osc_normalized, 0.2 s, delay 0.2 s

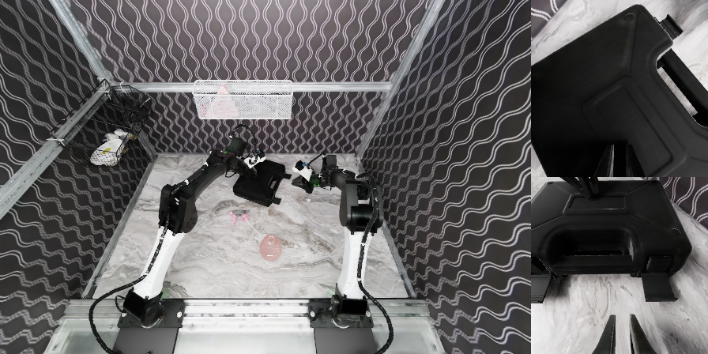R 512 -201 54, 33 77 -54, 92 -39 0, 12. L 540 -8 80, 34 -48 -81, -83 -56 -2, 12. Camera -56 -62 799, 63 0 -78, 0 -100 0

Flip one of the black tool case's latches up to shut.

[0.013, 0.005, 0.000, 0.003, -0.003, 0.003, 0.74, -0.002, 0.000, 0.001, -0.004, -0.005, -0.003, 0.74]
